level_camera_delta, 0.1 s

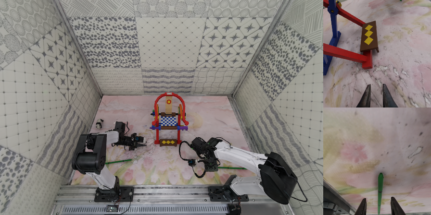R 288 836 250, 28 96 -1, 4 0 100, 36. L -105 827 383, 85 51 8, -6 25 -97, 18. Camera 881, 0 77 64, 100 0 0

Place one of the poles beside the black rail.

R501514505500500501498 L500500500500500500501
